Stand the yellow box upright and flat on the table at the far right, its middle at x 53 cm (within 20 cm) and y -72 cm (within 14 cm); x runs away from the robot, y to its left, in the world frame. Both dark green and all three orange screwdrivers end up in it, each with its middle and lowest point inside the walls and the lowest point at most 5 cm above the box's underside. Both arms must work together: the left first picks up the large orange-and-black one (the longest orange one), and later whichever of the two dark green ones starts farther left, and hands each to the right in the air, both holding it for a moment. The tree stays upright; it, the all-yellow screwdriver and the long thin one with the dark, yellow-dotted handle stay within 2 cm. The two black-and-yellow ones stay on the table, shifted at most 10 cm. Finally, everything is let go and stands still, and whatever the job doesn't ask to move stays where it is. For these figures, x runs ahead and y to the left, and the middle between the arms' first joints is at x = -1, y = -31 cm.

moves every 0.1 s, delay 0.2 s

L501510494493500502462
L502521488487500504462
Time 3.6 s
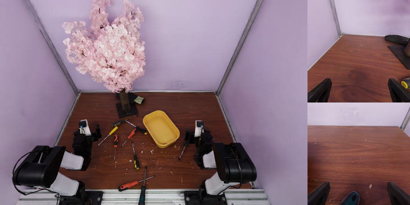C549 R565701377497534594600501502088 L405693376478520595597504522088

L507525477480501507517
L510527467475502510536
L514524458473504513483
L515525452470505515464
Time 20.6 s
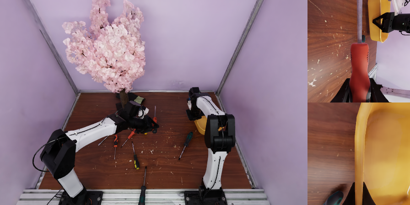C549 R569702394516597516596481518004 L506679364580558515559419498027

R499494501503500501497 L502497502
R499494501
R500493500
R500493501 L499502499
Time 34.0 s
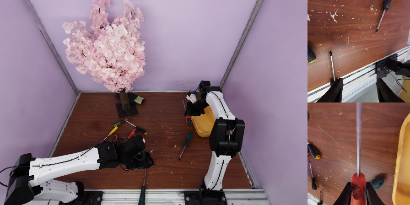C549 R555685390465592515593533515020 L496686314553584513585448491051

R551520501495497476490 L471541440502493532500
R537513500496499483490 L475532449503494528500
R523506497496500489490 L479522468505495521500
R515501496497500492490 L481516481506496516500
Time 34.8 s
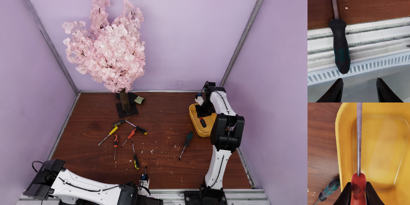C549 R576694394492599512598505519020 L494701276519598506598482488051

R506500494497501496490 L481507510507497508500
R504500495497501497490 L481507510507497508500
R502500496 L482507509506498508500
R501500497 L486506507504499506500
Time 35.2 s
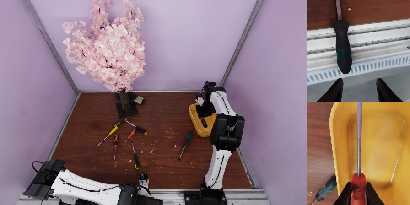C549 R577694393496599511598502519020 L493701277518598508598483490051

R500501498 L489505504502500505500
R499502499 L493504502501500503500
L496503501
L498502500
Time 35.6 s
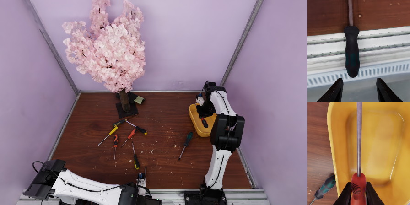C549 R578694392497599510598501518020 L490702279513598512599488491051

hold
hold
hold
L502499499
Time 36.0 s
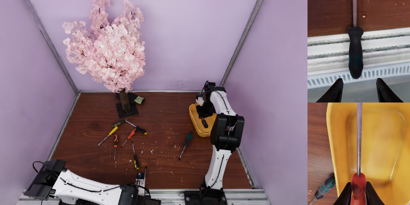C549 R578694392497600509598501518020 L488703279511599513599490491051

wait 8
L502499499
R502505502 L502504500
R504510503 L503508501
R506521504499500499490 L501517503500501502500
R508531503497500499490 L498525505500501504500
R507537500496500499490 L495528505500501506500
R506538499497500500490 L495527506500501506500
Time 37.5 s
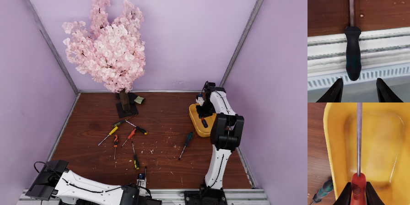C549 R578696394497599511598501518020 L489705279511599513599490490051

R504533499 L497522506500500505500
R502529499 L497520505500500505500
R502526499500499500490 L497515504500500504500
R501524497499499500490 L496511503500500503500
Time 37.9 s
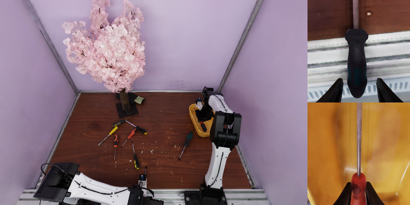C549 R579707393497600507599501517020 L489713280505599513599497490051

R501519497 L496506503
R501514495498499500490 L495504503
R501509496 L495504503
R501507496 L494504503
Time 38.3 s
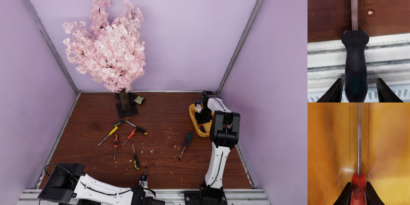C549 R580713393497600507599502517020 L489715280503599514600498490051

R500506495 L495504503
R500506495 L495504503
R500506495 L496503502
R500506495 L498502501
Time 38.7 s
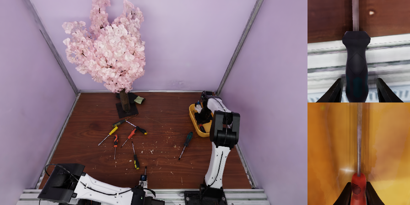C549 R580713393497600507599501517020 L488716280503599514600499490051

R501506495
R501506495
R500506495
R500505495
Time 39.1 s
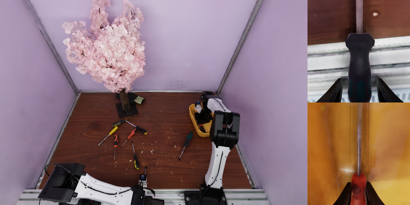C549 R580713393497600507599501517020 L488716281502599513600500490051

R500505495
R500505495
R500503497498499500514 L499500500500500500460
R500501498498499500511 L500500500500500500460
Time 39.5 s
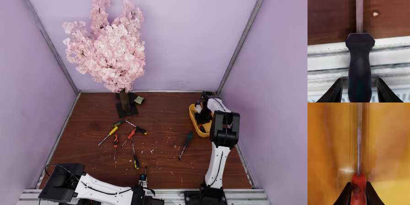C549 R580714393497600507599501517020 L488716281502599513600500490051

R500501498498499500509 L500499500500500500466
L500499500500500500470
R500492499 L500499500500500500470
R500487499501500500500 L500499500500500500470
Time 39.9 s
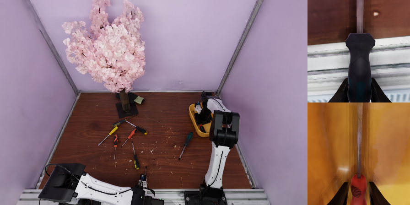C549 R580715393497600506599502517031 L488717281502599513600500490030

R500475500504500500500 L498495500
R499463501507500500500 L497490500
R496446501510501501500 L499478502500502496490
R493433500513501502500 L501466503499503492490
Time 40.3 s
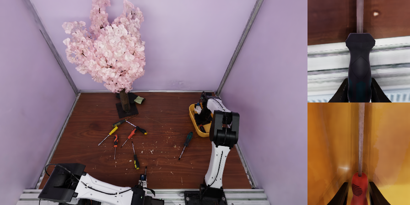C549 R579715392497600504598502517031 L488717281502599513600500490030

R479428497512503509500 L510454514498504485490
R465430494510505516500 L516448525498505479490
R446436491507507526524 L521453545499505476490
R431440488504508533523 L523459557499506473490
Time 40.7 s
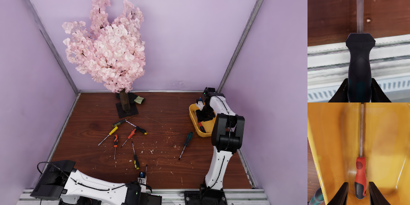C549 R577698391494599514599504516031 L489707285512599511599489489030

R416443487502508539513 L526464567500505471490
R409443487502508542500 L530464570500506469490
R406444487501508545500 L534461571501507467490
R406445485500507546500 L537458572502507466490
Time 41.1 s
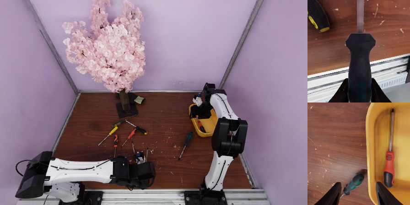C549 R558687388466593516594533508053 L492698307532594510595468494030

R408451483498506546500 L537455573503507465490
R409454484498504545500 L539453575504507464490
R418460484498503540500 L541451578504506464490
R428463485499501536500 L540449580505505465490
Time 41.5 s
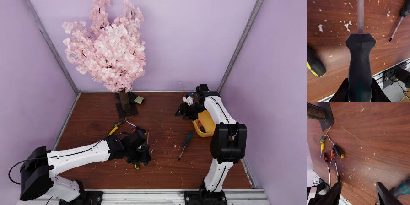C549 R536679382438577515578562500053 L495693329551586509586449498030

R447469488500500527500 L536451574506504468490
R462474489501499520500 L532453567507504471490
R477474495503499513500 L526460549508504477490
R485475497505499509500 L522465536508504482490
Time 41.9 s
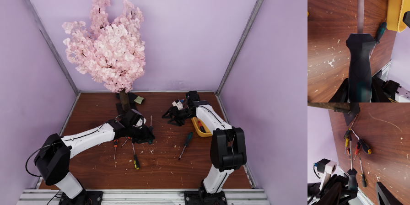C549 R517678376420559512558581491053 L500688354570571510571430503030

R490474499506498507500 L518468520508504487490
R491476498506498506500 L516470513508504489490
R491477496505498506500 L514472509508503490490
R492478496505498506500 L513473509508503491490
